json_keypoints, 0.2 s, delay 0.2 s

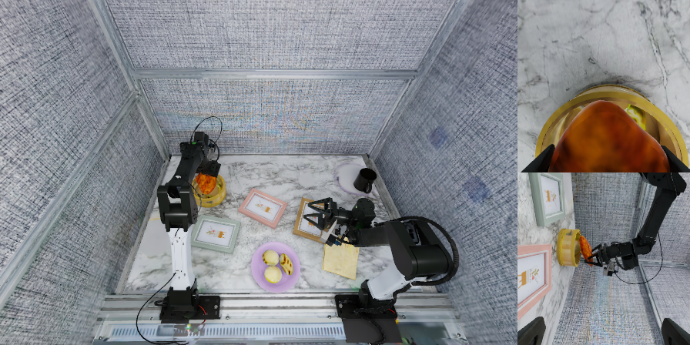R 282 -126 176, 18 98 0, -5 1 100, 94. L 532 301 116, 34 0 -94, -21 -98 -7, 76. Camera -125 71 886, 65 -1 -76, -1 -100 0
{"right": {"points": [260.6, -243.9, 176.3, 284.4, -126.2, 119.2, 279.1, -125.3, 233.5]}, "left": {"points": [490.9, 301.0, 229.3, 521.6, 253.8, 112.9, 541.5, 347.6, 119.8]}}

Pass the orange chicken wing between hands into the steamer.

{"right": {"points": [261.0, -244.0, 176.3, 284.7, -126.2, 119.0, 279.4, -125.4, 233.7]}, "left": {"points": [486.3, 305.0, 242.8, 519.5, 260.1, 127.3, 536.6, 348.7, 133.2]}}
